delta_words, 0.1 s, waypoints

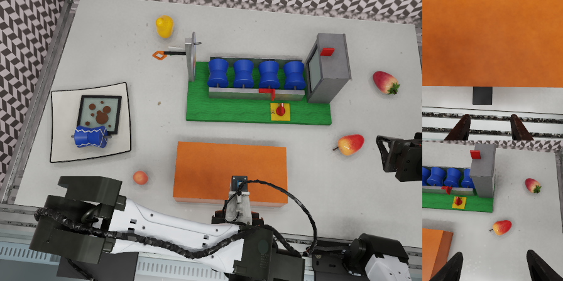R 364 536 194, -5 69 72, 100 0 6, 70. L 63 690 71, 5 86 51, 100 -4 -4, 42. Camera 799, 1 94 33, 100 -1 0

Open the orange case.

R right 1 tipnear 1 cw 1 close 1 L left 7 down 1 tipaway 1 tipleft 3 open 1
